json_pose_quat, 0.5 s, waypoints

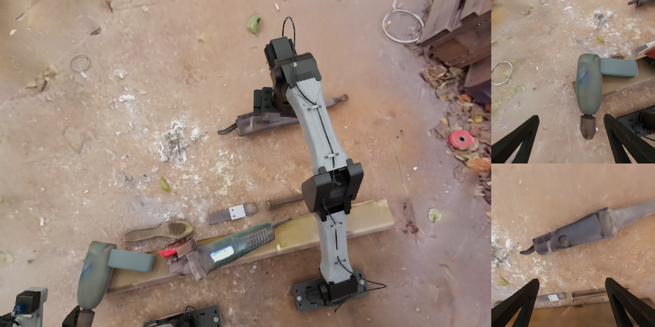R 481 -166 164, 15 4 -99, -24 -97 -7, 91. L 115 415 224, 63 -11 -76, -31 -94 -12, 91. Camera 99 10 949, 31 -7 -95, -23 -97 0
{"right": {"position": [0.481, -0.166, 0.164], "rotation": [0.029, -0.989, 0.126, -0.070], "gripper": 0.091}, "left": {"position": [0.115, 0.415, 0.224], "rotation": [0.002, -0.924, 0.167, -0.343], "gripper": 0.091}}

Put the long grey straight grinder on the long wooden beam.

{"right": {"position": [0.507, -0.188, 0.139], "rotation": [0.009, -0.968, 0.236, -0.084], "gripper": 0.092}, "left": {"rotation": [-0.005, -0.926, 0.165, -0.340], "gripper": 0.092}}
